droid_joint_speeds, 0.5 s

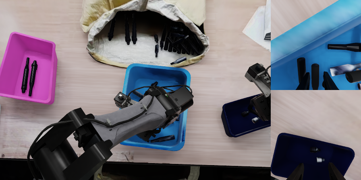R joints -16 102 76 -56 -11 -53, 353 -293 88, 19 15 -97, 62 -79 0, 44. L joints -44 108 70 -57 -13 -108, 253 42 32, 10 22 -97, 89 -45 -1, 26. Camera 54 29 812, 37 6 -93, 16 -99 0

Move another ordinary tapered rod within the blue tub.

[0.00, 0.00, 0.00, 0.00, 0.00, 0.00, 0.51, 0.11, 0.05, 0.51, -0.45, -0.02, 0.11, 0.71]
